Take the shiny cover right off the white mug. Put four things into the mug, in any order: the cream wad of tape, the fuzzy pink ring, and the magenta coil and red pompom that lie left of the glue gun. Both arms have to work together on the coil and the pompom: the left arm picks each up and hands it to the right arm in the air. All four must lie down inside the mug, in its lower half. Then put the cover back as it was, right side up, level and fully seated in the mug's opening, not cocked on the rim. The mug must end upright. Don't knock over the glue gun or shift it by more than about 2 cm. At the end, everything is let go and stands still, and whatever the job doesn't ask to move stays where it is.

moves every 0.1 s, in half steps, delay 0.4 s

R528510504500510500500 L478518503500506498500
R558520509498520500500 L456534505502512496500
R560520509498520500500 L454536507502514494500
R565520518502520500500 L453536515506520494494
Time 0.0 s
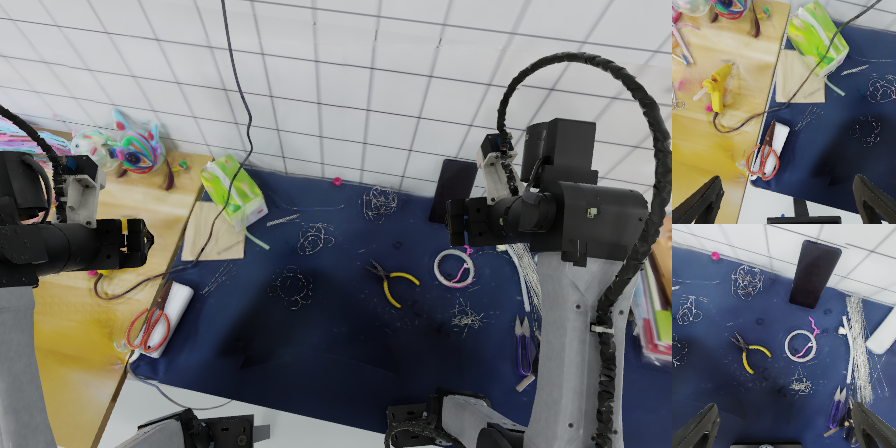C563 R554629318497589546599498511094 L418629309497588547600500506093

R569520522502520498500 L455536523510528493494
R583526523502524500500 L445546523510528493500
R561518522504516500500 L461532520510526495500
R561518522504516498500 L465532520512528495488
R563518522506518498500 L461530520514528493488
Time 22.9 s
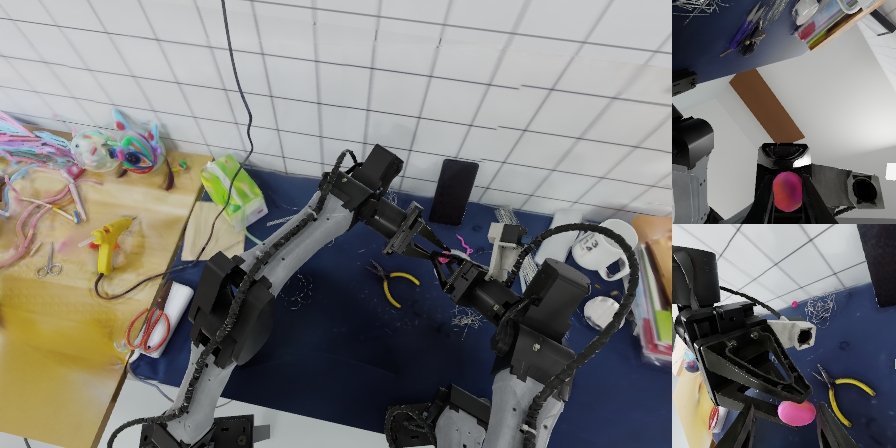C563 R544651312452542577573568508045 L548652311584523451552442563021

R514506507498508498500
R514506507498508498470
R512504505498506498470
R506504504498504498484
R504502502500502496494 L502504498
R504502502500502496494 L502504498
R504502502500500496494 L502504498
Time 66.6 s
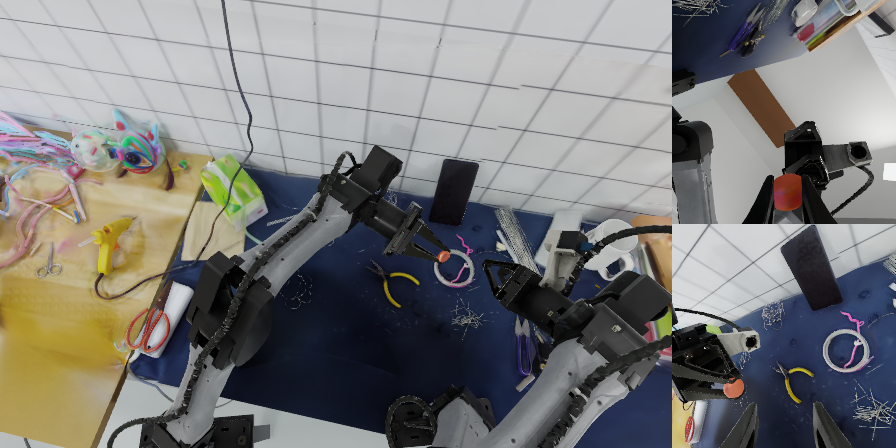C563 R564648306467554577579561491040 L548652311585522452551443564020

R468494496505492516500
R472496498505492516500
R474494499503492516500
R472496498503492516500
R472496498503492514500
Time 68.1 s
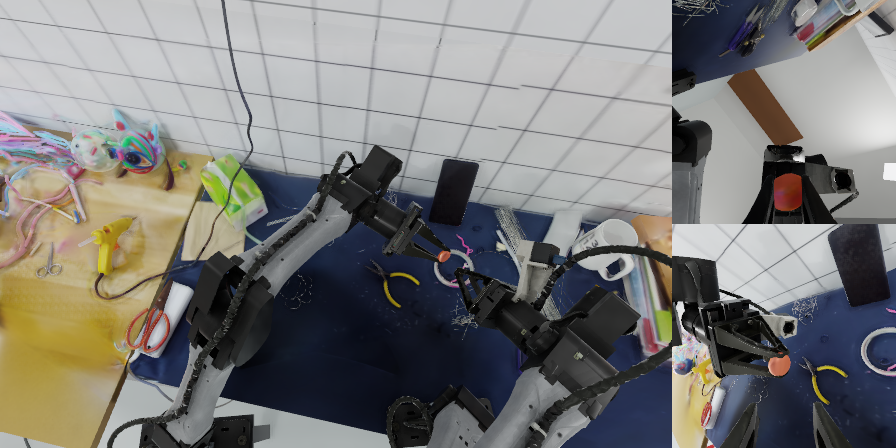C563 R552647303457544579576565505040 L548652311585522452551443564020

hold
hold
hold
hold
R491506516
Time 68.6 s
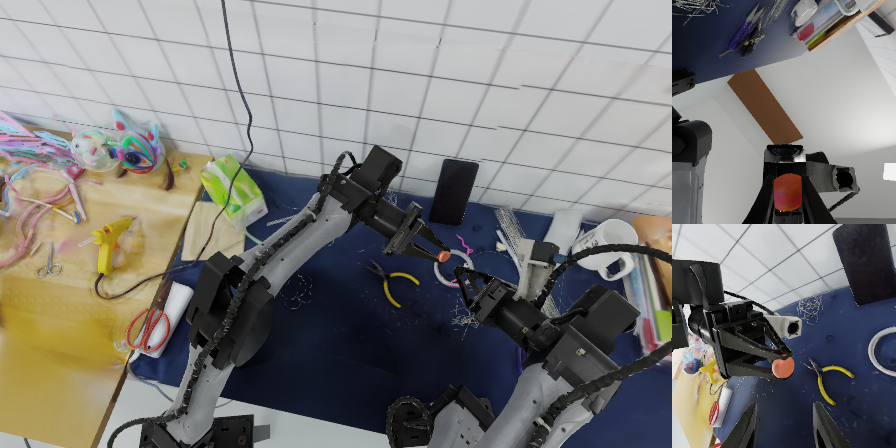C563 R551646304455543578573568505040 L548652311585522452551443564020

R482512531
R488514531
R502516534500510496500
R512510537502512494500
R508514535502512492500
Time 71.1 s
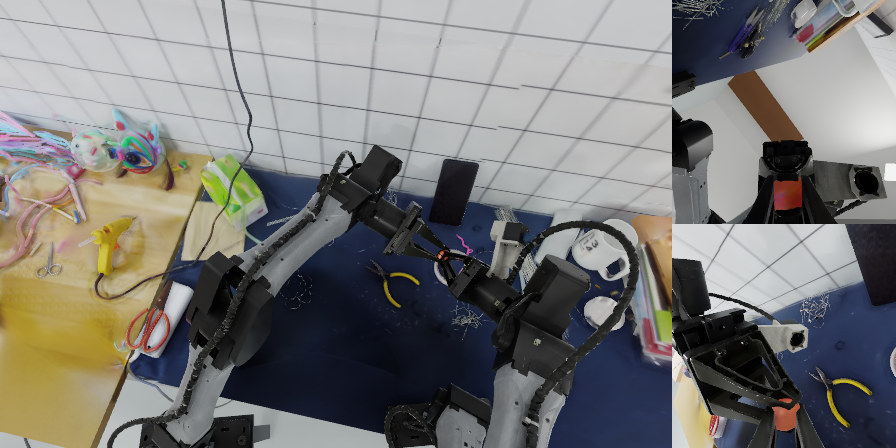C563 R545652313454544577572570504016 L548652312585523452551442564020

hold
hold
hold
R502500502500500498495 L498500498498502500522
R502500502500500498508 L498500498498502500522
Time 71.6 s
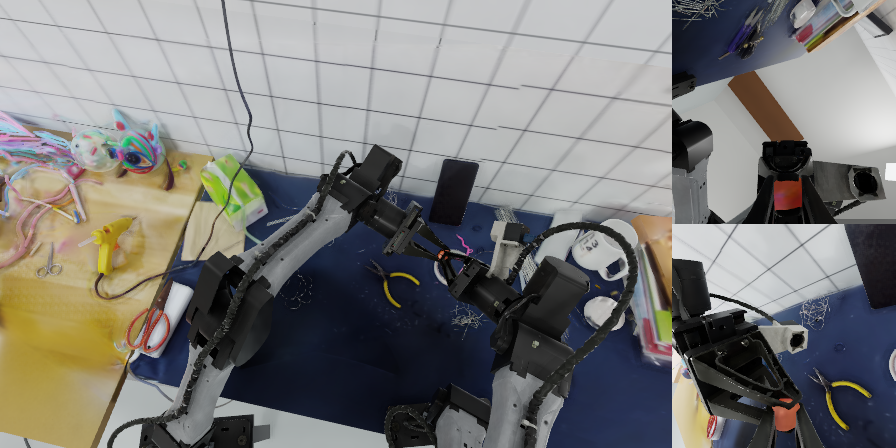C563 R545651313454543578572569505015 L548652312585523453551442563020

L500502500500500500513
R496496498 L502508504
R496496498 L500510506
R496496498 L500510506
R496496498 L500510506
R496496498 L500510506
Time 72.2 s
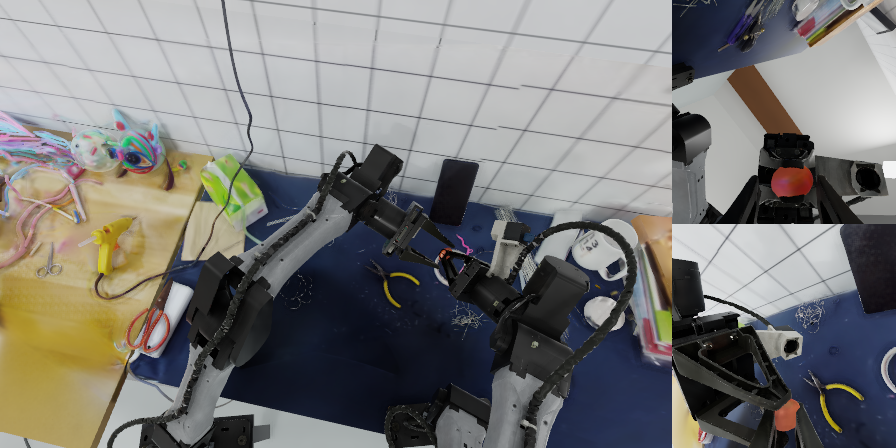C563 R546652314457544579575566505015 L548651310585521451552444565042

R510484473 L475502519
R523472449 L450494533
R525470449 L448492533
R528478460494496498500 L432494536500494502500
R532494468486496497500 L420514525492492508500
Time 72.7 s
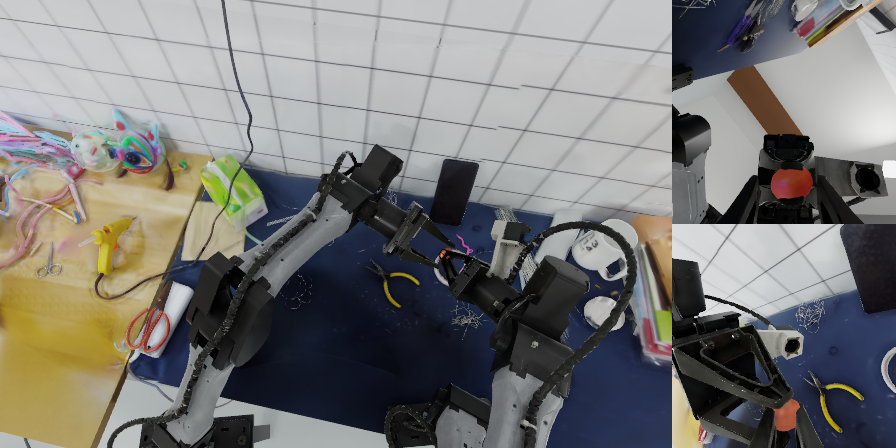C563 R546652314456544579575566505015 L548651311585521451551443564042

R548500473480502495500 L417516517487490509500
R555506485478508493500 L412502503492484508500
R554510495477508489500 L407486487496478506500
R562518506473512486500 L409468479504476504500
R576518510473516484500 L416460489512472501500
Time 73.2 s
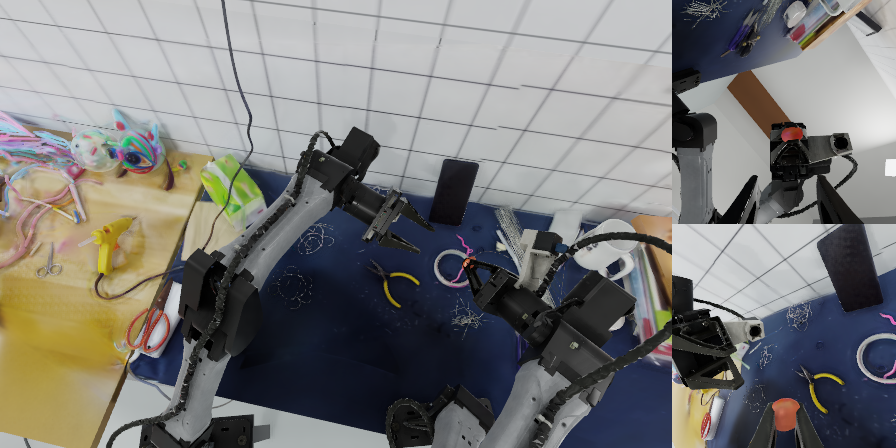C563 R558647308462548579576565497015 L536648317586524456549441564042

R587518515471518484500 L422470500512468499500
R593518515471520484500 L422486503506466502500
R595518518471520484500 L421490517502468498500
R595518516471520484500 L420486527500472494500
R597516518473520486500 L416490529496476492500
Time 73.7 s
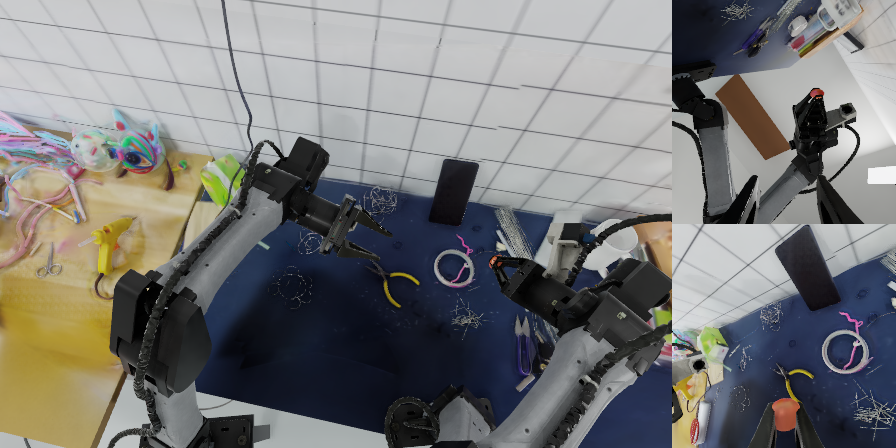C563 R570649310470561573578560483015 L518643311592525469540443571042

R599518518473520486500 L445494521494486494500
R599518516471520486500 L471494508494494494500
R599520516471520484500 L492496498496502496500
R599520514471520484500 L498496494
R595522512471522486500 L498496494
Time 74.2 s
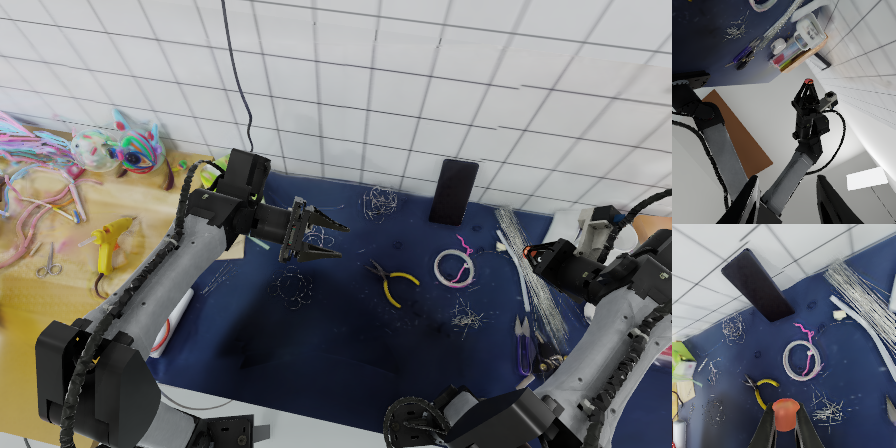C563 R587652316481574564580549467015 L502641315596524488525441577042

R593522511471522486500 L498496496
R593522511469524486500 L498496498
R594522509469524486500
R592524509469524486500
R590526509469524486500 L502498504
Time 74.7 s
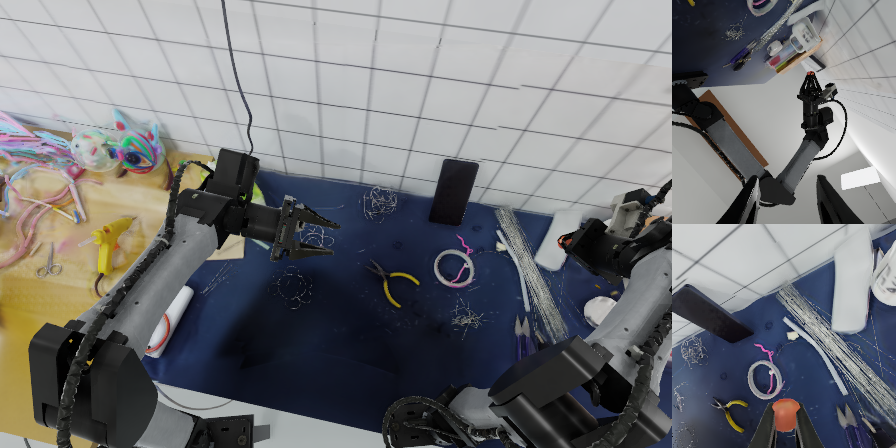C563 R606655322495584554580535452015 L501641314596523487524442578042

R586528509469524488500 L502498504
R580526507471522488500 L502500506
R556522497476518493500 L500504504
R546522495478516493500 L500504504
R538518494480514495500 L500506502
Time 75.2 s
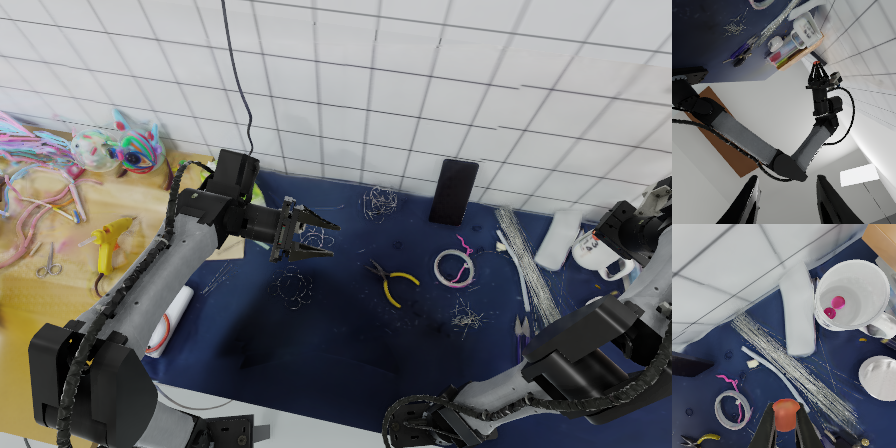C563 R625658327510591541576520438015 L501640314597522486524442578042

R540518498480512493500 L500506502
R534520498482512495500 L500504502
R526520494482510497500 L500504502
R522518493486510497500
R520516493486508497500
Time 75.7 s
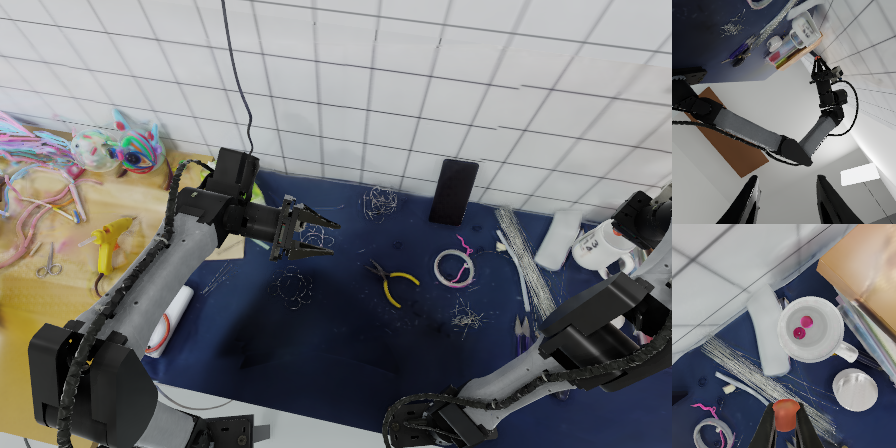C563 R635660330518593533572510432015 L501640314597522486524442578042

R518516493486508499500
R520516495488508499500
R516518495488508499500
R509518490488506499500
R505516490490504499500
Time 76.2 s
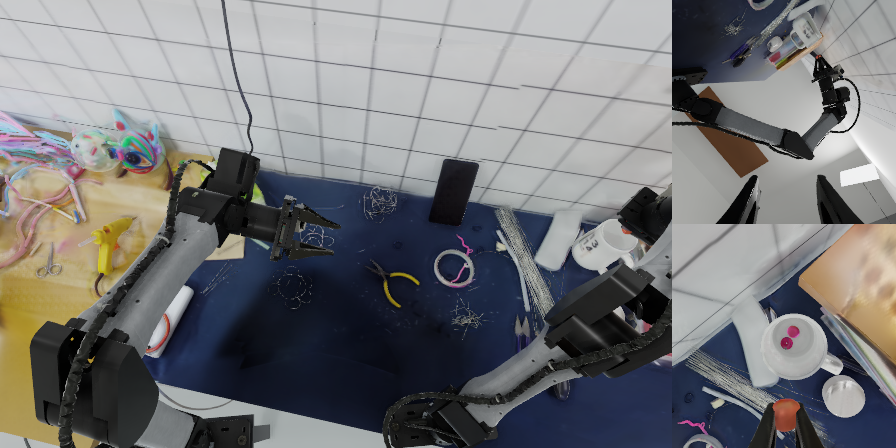C563 R640661331522593528570505428015 L501641314597522486524442578042

R502512492492504502500
R502512492492504502500
R502512492492504502500
R502514492492504502500
R500514494492502502500
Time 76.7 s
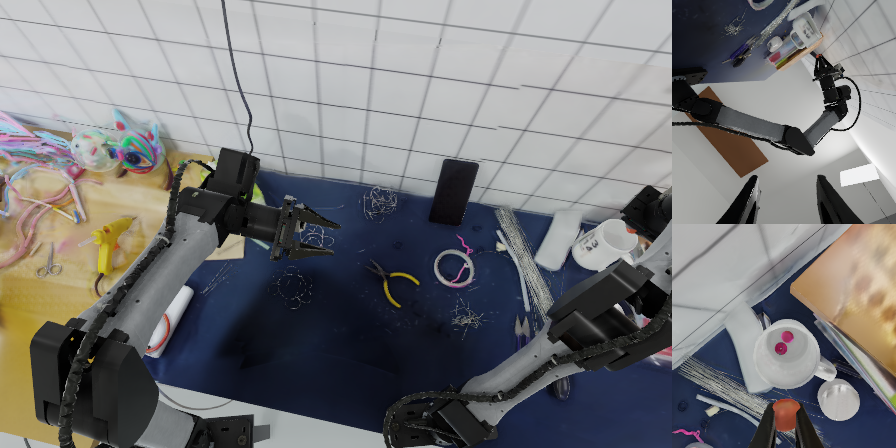C563 R642662331524594525568502427015 L501641314597522486524442578042

R500510496
hold
hold
hold
hold
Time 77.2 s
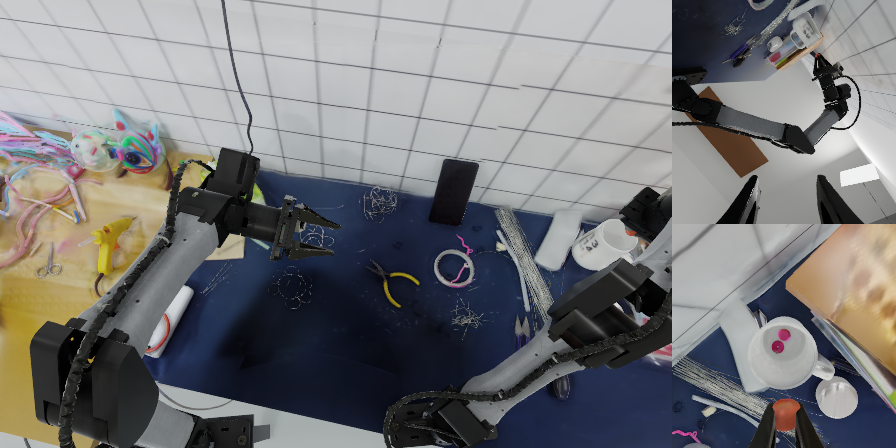C563 R643664330523595522568500426015 L501641314597522486524442578042

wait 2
R515518517
R532536534
R528538532
R523550525
R515546517498500504500
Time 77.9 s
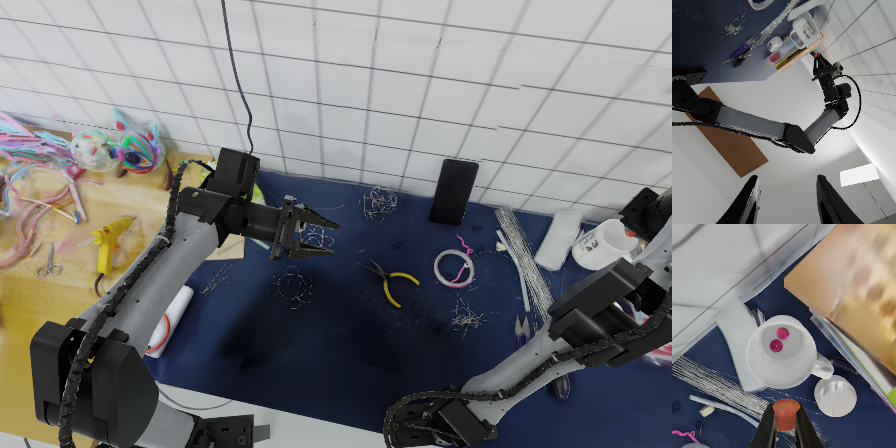C563 R643663330524595521567499426015 L501641314597522486524442578042

R515526515
R513530513500500502500
R508530508498500504500
R506532506498500504500
R504530504
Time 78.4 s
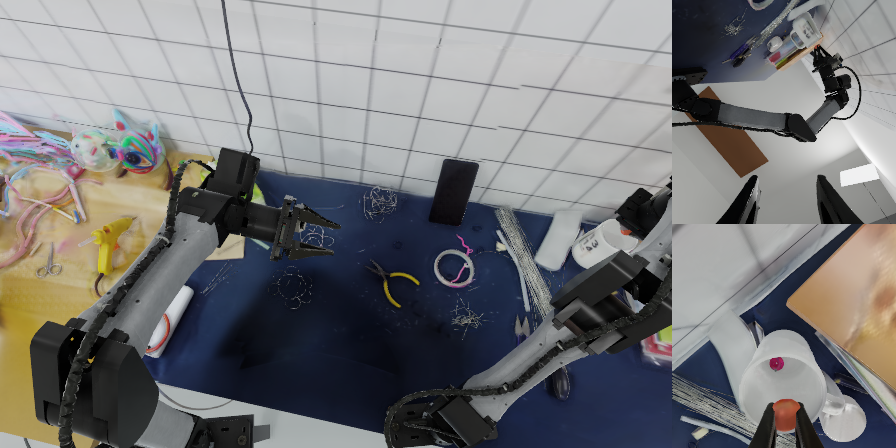C563 R647672335522596520568500426015 L501641314597522486524442578042

R500526500496500506500
R500526500
R498530500496500506500
R496530498496500506500
R496524498
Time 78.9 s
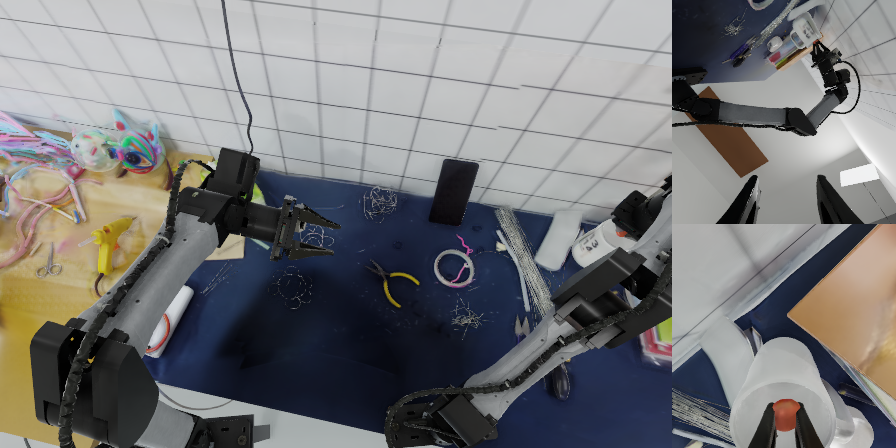C563 R649676336521596518567500426015 L501641314597522486524442578042

R496522498
R496522498
R496522498
R496518498
R498514500498500502514
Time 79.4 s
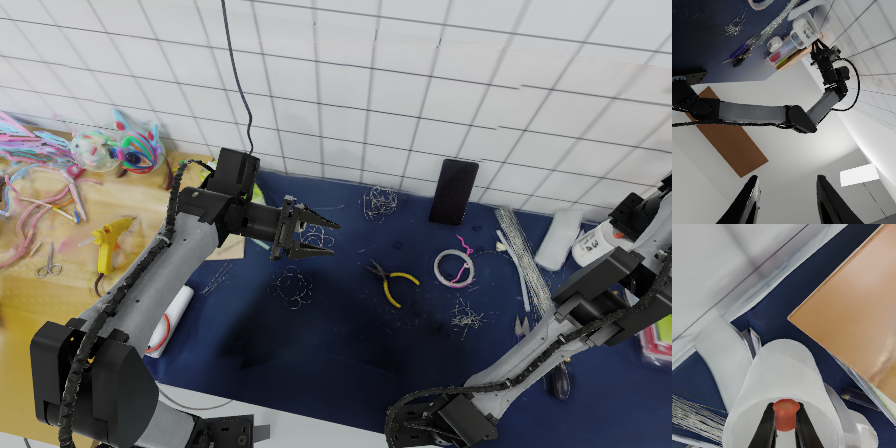C563 R649679336519597517567500426015 L501641314597522486524442578042

R498514500498500502512
R498512500498500502507
R498512500
R500510500
R500506500
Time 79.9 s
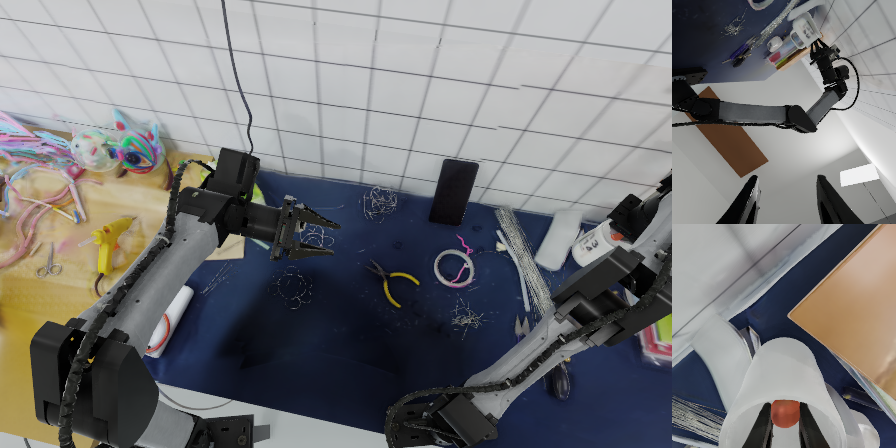C563 R649680336518597516567500426027 L501641314597522486524442578042

hold
hold
hold
hold
hold
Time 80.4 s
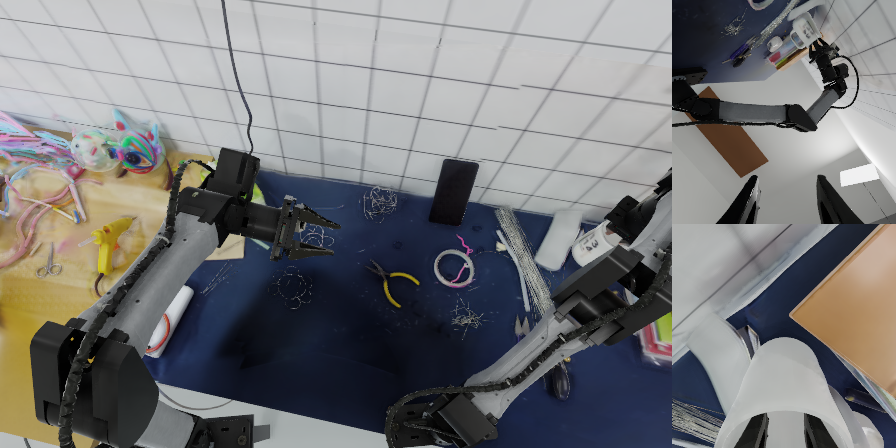C563 R648682336517597515567500426027 L501641314597522486524442578042

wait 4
R500464500506500494500
R500432500511500489500
R488404497513508491500
R478374495514516493500
R459382490514528501500
R439408482510538507500
R415448473505546514500
R403478472503550516500
R433482480504538508500
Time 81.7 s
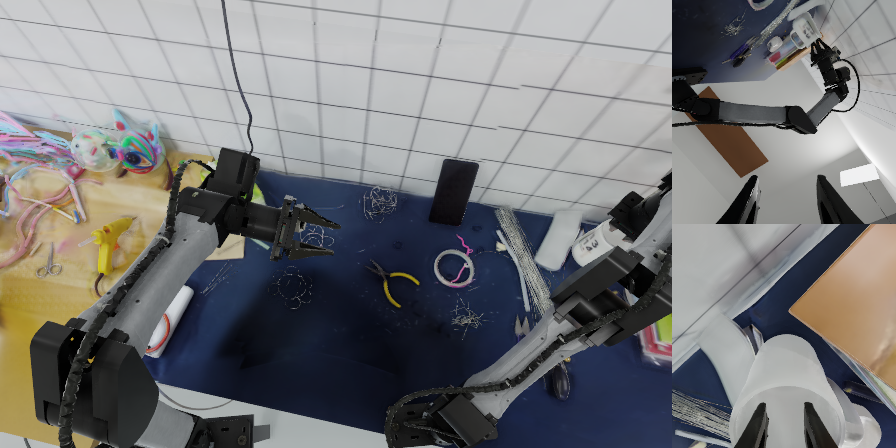C563 R647674337520596518563501422027 L501641314597522486524442578042

R444480493508534498507
R448480499511532491507
R436484496511532489500
R431484508511530487500
R435484516513530483500
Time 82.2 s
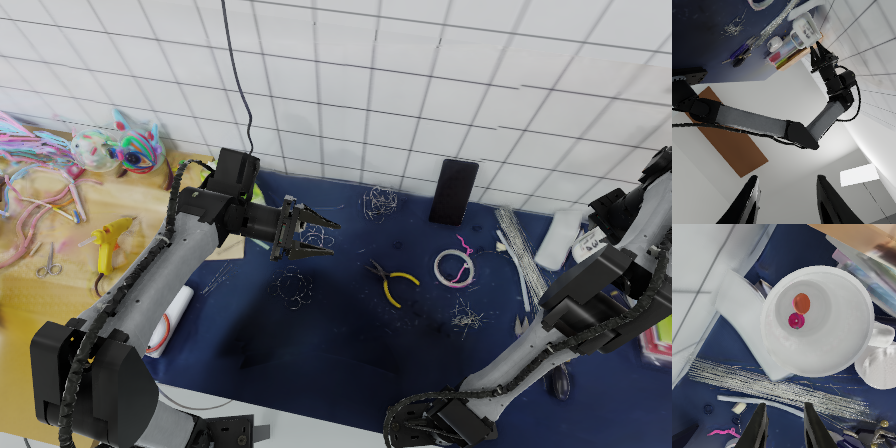C563 R631673333514598512543505410031 L501641314597522486524442578042

R439490517513530483500
R437494514509534486506
R439494517507538488506
R443494517507538490500
R441502513502542492500
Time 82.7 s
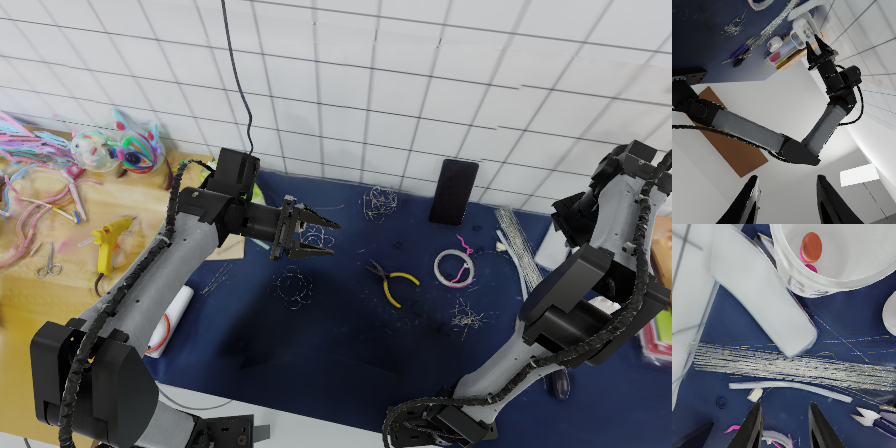C563 R613678334517598508530503405034 L501641314597522486524442578042

R446504507498544496500
R456502503496542496500
R474518495494534498500
R491526489494526498500
R501528486494520498500
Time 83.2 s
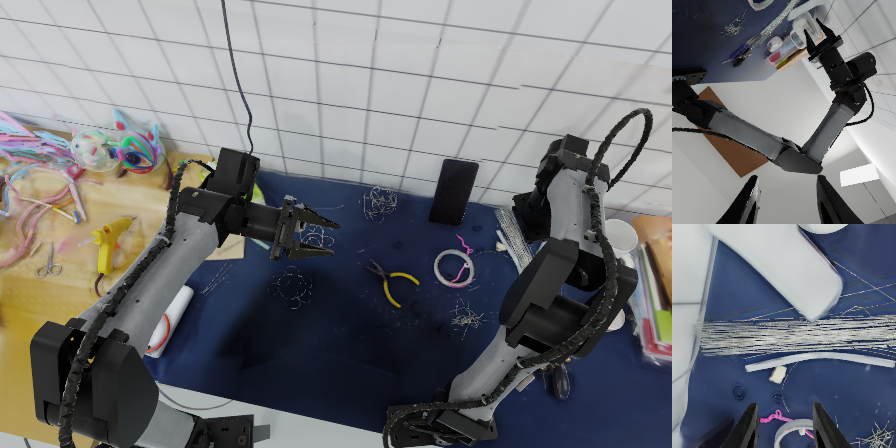C563 R599681339522597505512502401039 L501641314597522486524442578042

R501526484492514498500
R501526488494510498500
R500524492494508498500
R498522492494506498500
R500520492494506498500
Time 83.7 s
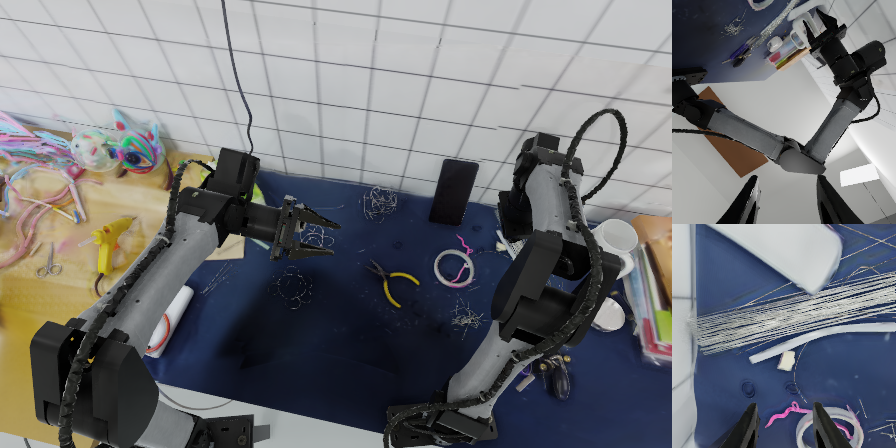C563 R595686340522598500497501400039 L501641314597522486524442578042

R501520490494506498500
R501516488494504498500
R503510488494502498500
R503506488494502496500
R503504488494502496500
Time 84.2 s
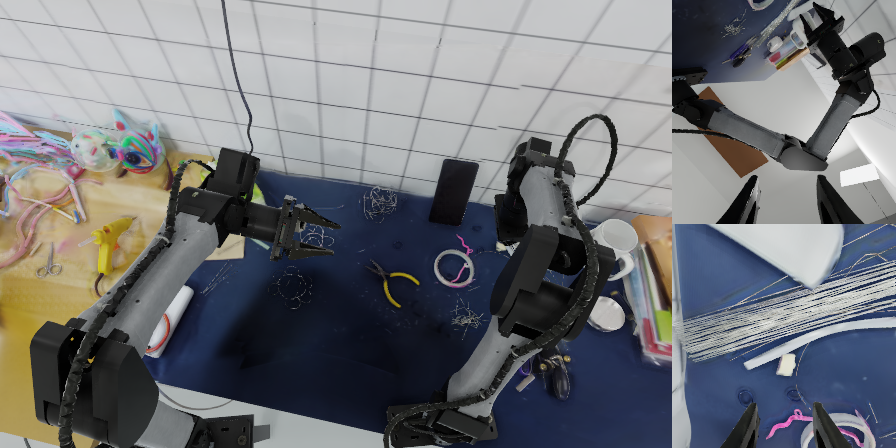C563 R594689340522598499494500400039 L501641314597522486524442578042

R503504488494502498500
R503504488494500498500
R503504488
R503502490
R502500494
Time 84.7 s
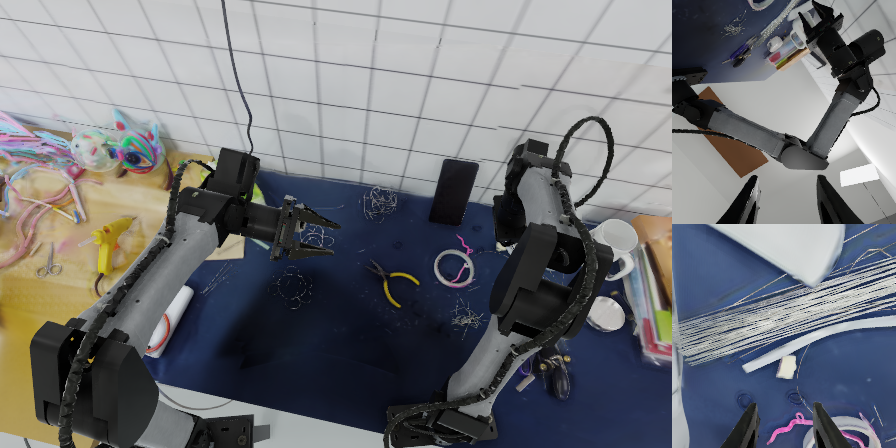C563 R594691340522597498492500400039 L501641314597522486524442578042

hold
hold
hold
R498518498500484502500
R498534500500472500500
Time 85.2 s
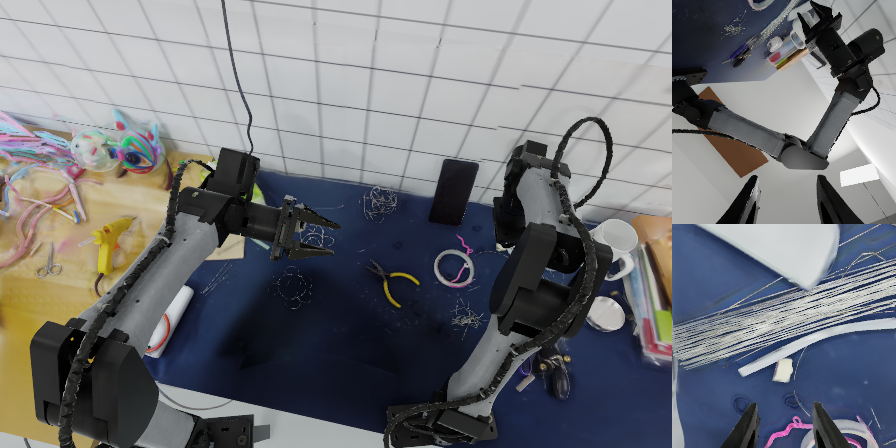C563 R594691339524597497492499400039 L501641314597522486524442578042

R500534502500472500500
R503524514506470500500
R511516525510470499500
R507518522510472501500
R505516520510474501500
R505506522510482501500
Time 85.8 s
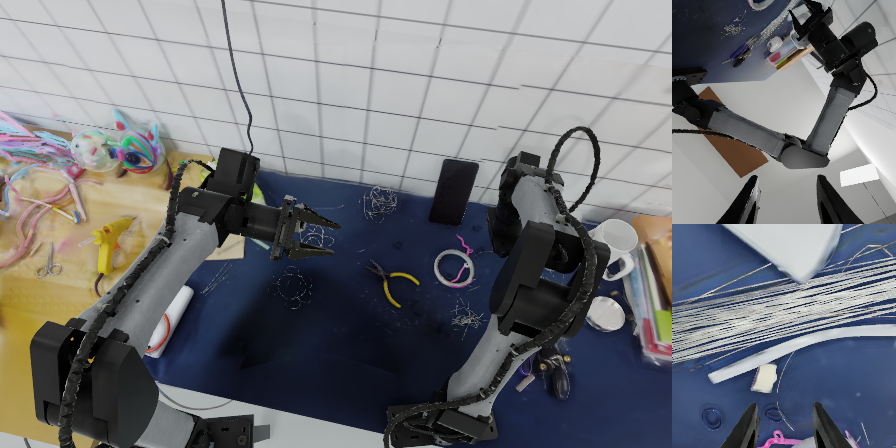C563 R593697336523597494502493400039 L501641314597522486524442578042

R505506520510488501500
R507506518510494503500
R505512516508496502500
R505510512508498502500
R503510512508498504500
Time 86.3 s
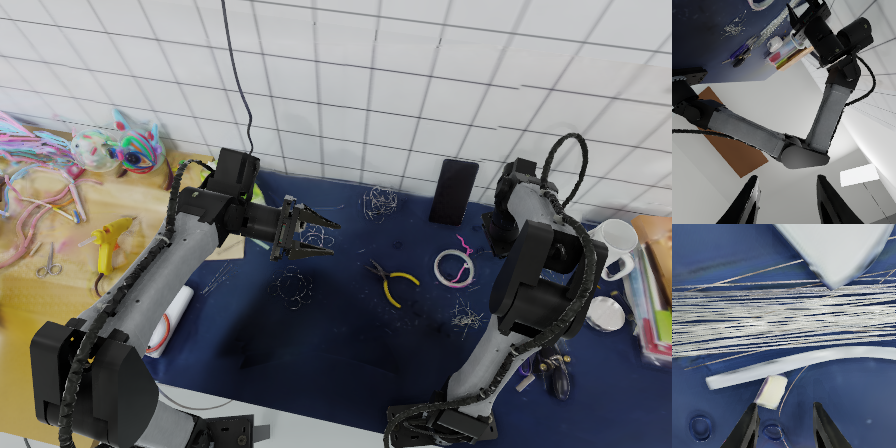C563 R594701337524597498517494402039 L501641314597522486524442578042

R501508510506498504500
R503506512508498504500
R501504512506498504500
R501502512508500504500
R499502510506500502500
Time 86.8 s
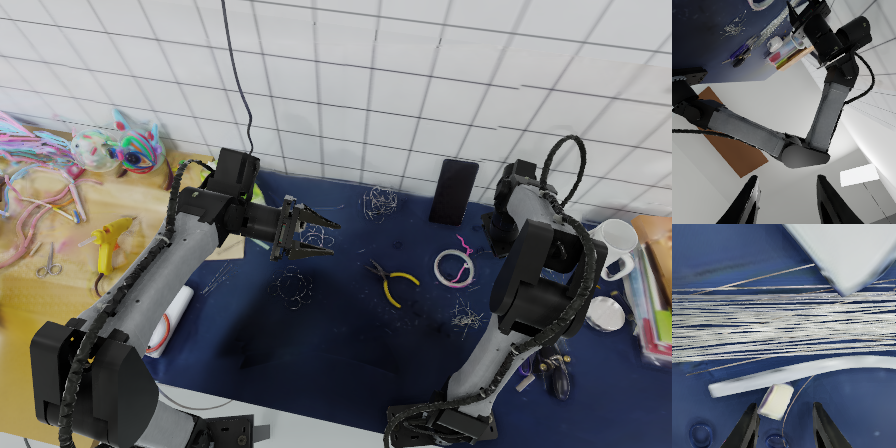C563 R594702338524597499518495402039 L501641314597522486524442578042

R499500510506500502500
R500500508506500502500
R500500506
hold
hold
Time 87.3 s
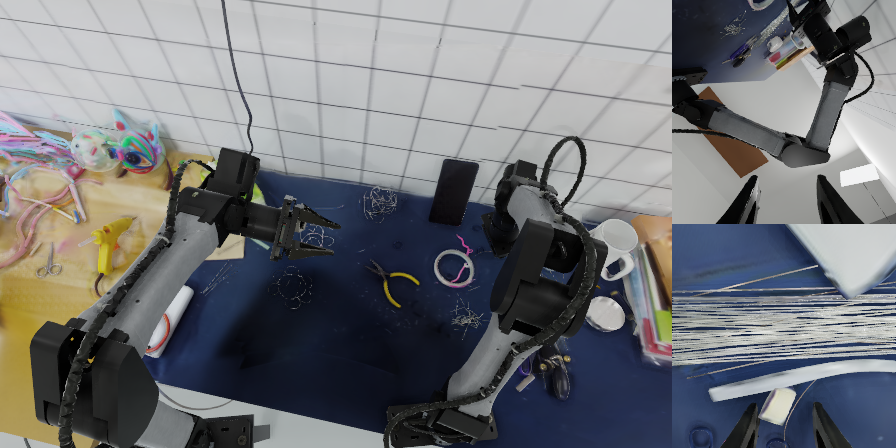C563 R594703338524597500518496402039 L501641314597522486524442578042

hold
hold
hold
R504498500
R508498500
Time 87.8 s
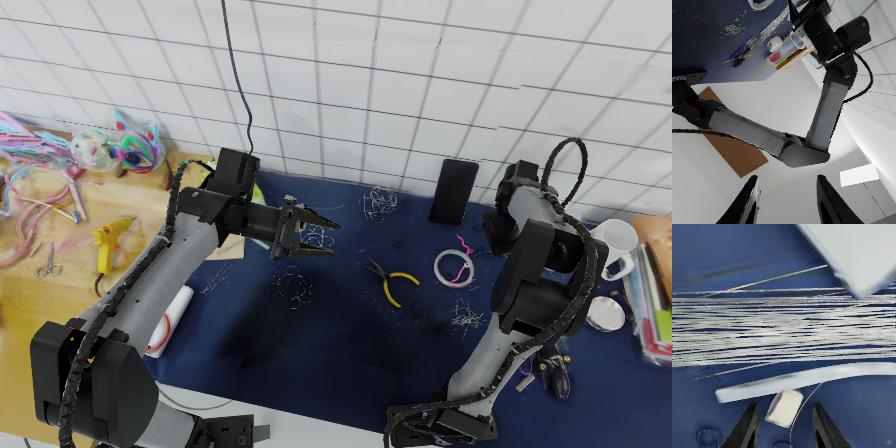C563 R594703339523597502518498402039 L501641314597522486524442578042

R506498500
R506498502
R502498502
R502498504
R502498504500500500495
R502498504500500500495
R502498502500500500493
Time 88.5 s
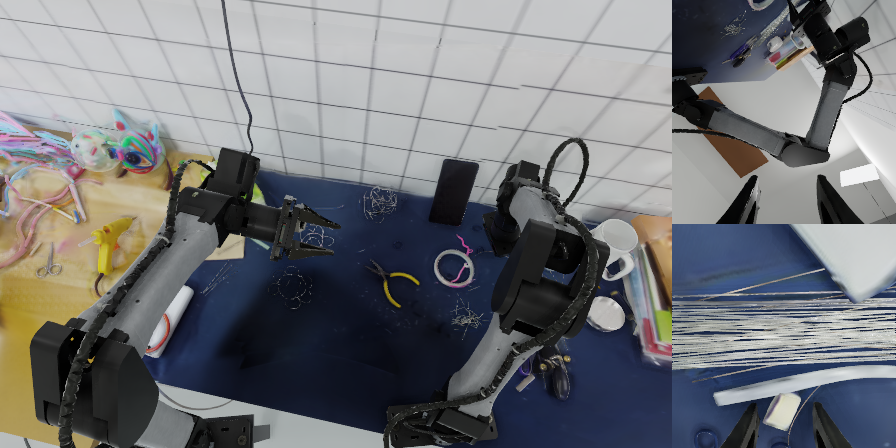C563 R595703339523597502518498402039 L501641314597522486524442578042

R502498504500500500493
R502498504500500500493
R502498502500500500493
R500498500500500500493
R500500498500500500493
R500500498500500500493
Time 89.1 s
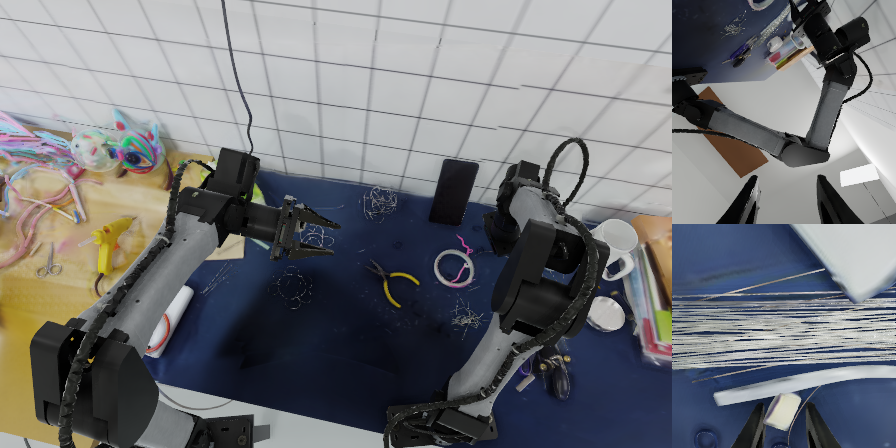C563 R595703339523597502518498402029 L501641314597522486524442578042

R500500498500500500493
R500500498500500500493
R500500498500500500495
hold
hold
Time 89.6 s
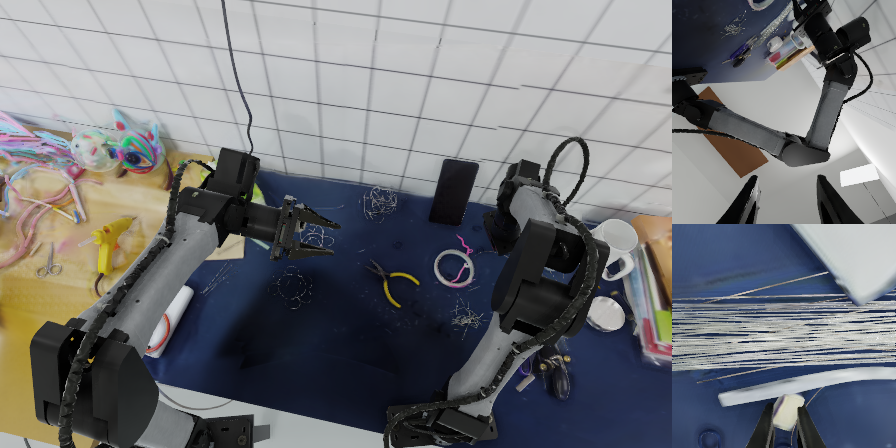C563 R595703340523597503519498402016 L501641314597522486524442578042

hold
R494468498500500500495
R488438497500500500495
R498400498500496500495
R508368500504490498495
R544366495506478496495
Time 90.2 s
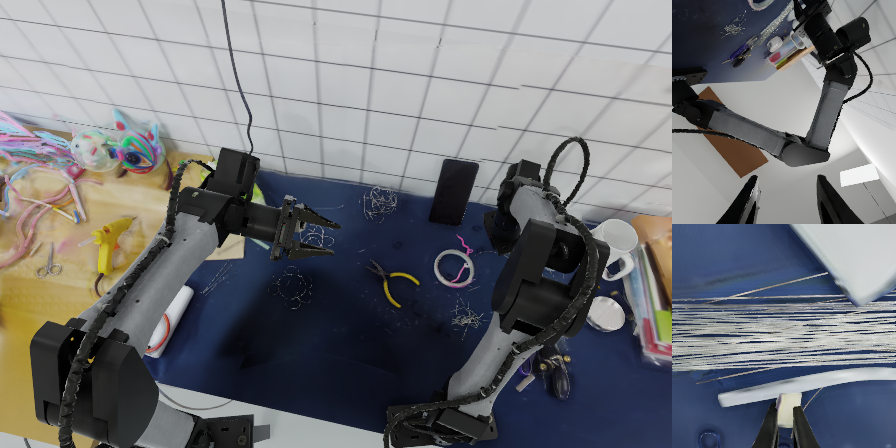C563 R595703339523597502519498402012 L501641314597522486524442578042

R573384480502470496495
R586414469498466496506
R580436471496462496500
R561446479498462496500
R559446489502462496500
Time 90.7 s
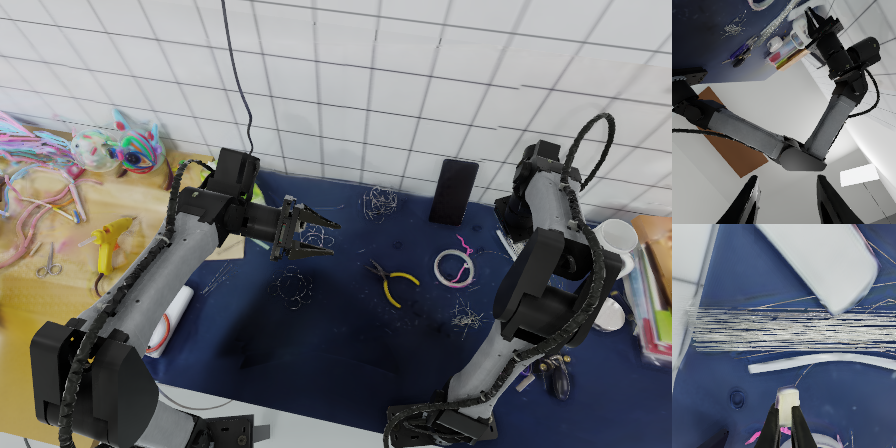C563 R601685340524597506525500403010 L501641314597522486524442578042

R564444494504462496500
R566448494504466496500
R568454494502466496500
R562466494500466498500
R556472495500468500500
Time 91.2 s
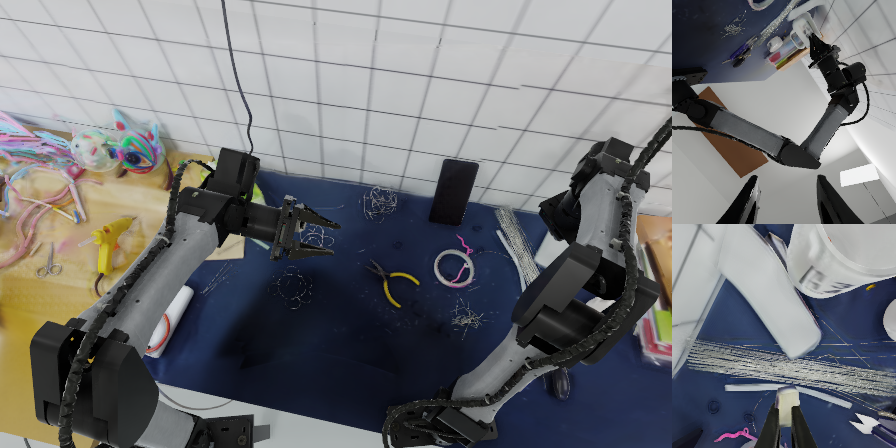C563 R618675334524597509542498409010 L501641314597522486524442578042

R536482498500474500500
R530482500502478500500
R524486501502478500500
R528484506504480498500
R526486501504484498500
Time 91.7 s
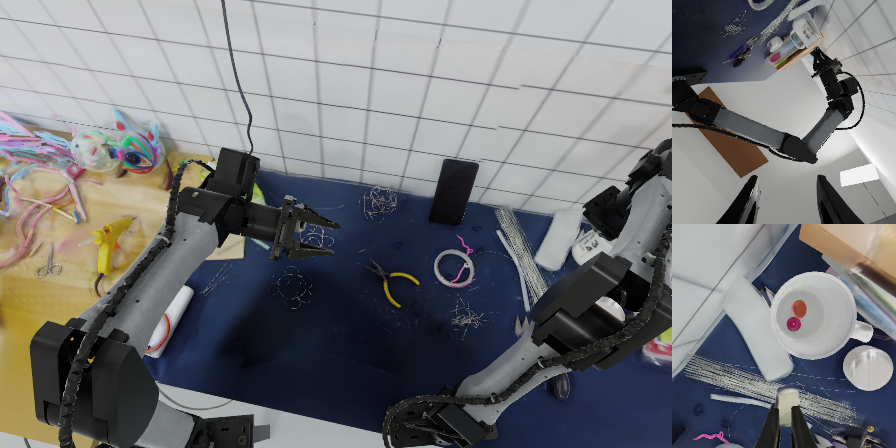C563 R633667332525596515555499416010 L501641314597522486524442578042

R522488503502486498500
R518490507502488500500
R516492507502490500500
R514494505504490500500
R514494503504492500500
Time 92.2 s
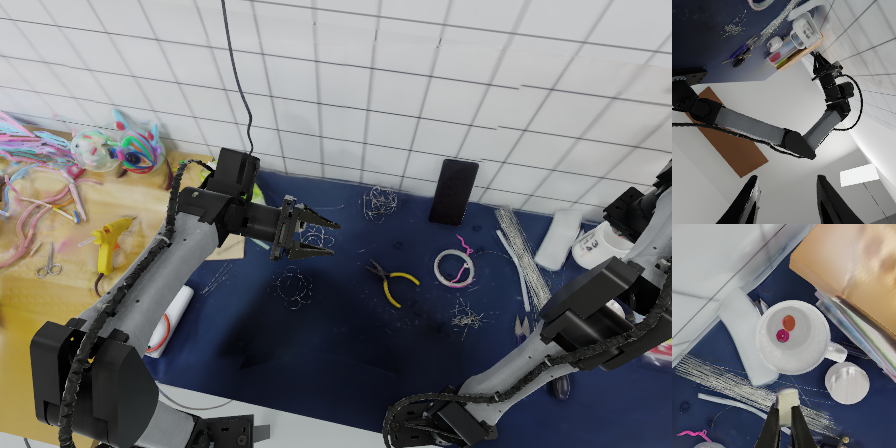C563 R637664330525595518562498422010 L501641314597522486524442578042

R514492505504492498500
R510494509504494498500
R503496510
R501498512
R501498512
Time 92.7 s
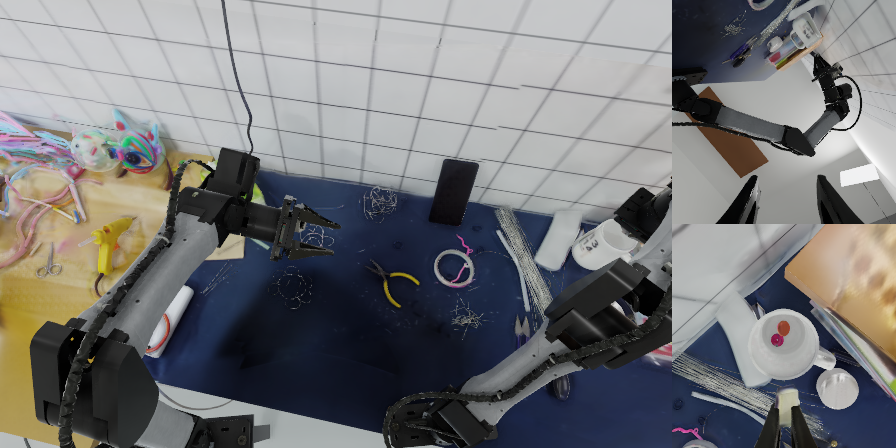C563 R641663329524595519566498425010 L501641314597522486524442578042

R501498512
R501498510
R501498510
R502498508
R502498506
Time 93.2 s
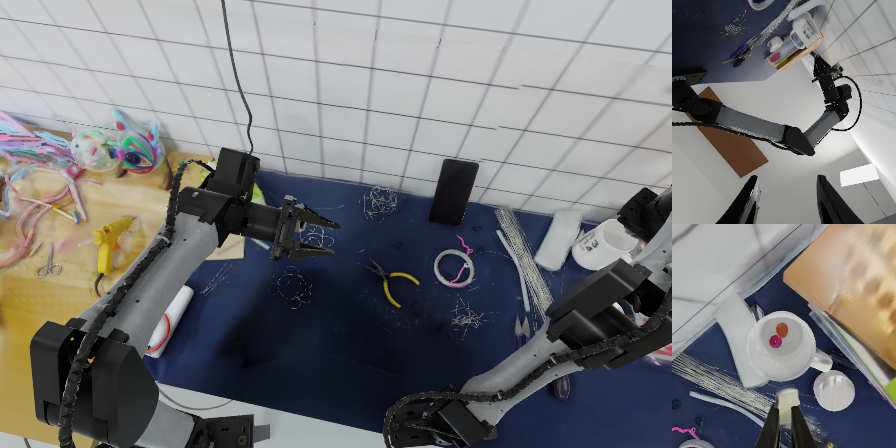C563 R641662329524595520567498426010 L501641314597522486524442578042

R500500504
hold
hold
R519520515
R536538530
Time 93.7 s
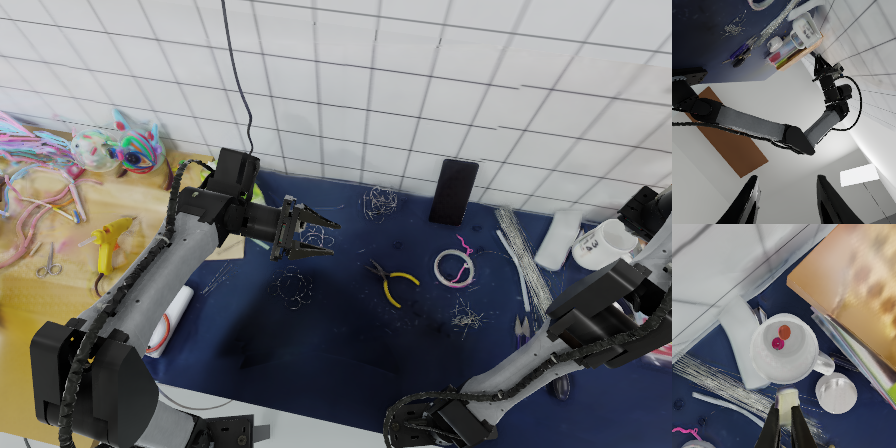C563 R642662330524595521567499426010 L501641314597522486524442578042

R538540532
R532546528498500502500
R523540519
R515522513
R506526504496500504500
R504528504496500504500
R502534502496500506500
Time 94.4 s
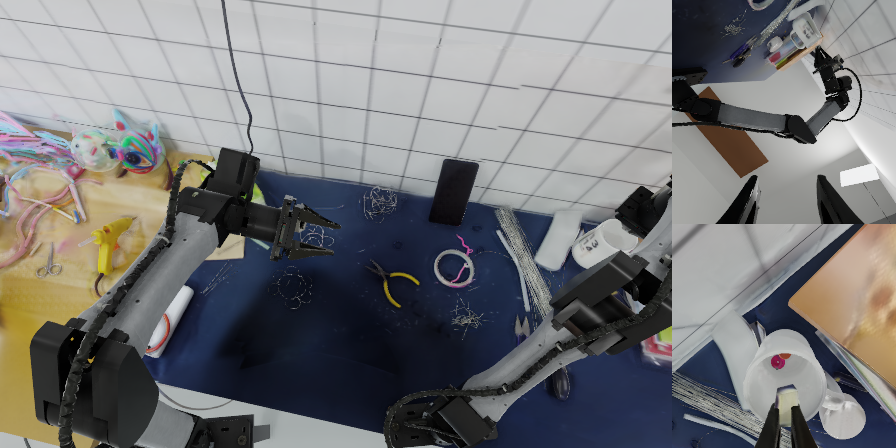C563 R647670335523595520567499426010 L501641314597522486524442578042

R496532498494500508500
R496528496494500506500
R496524496494500506500
R496522496496500506500
R496522494496500506500
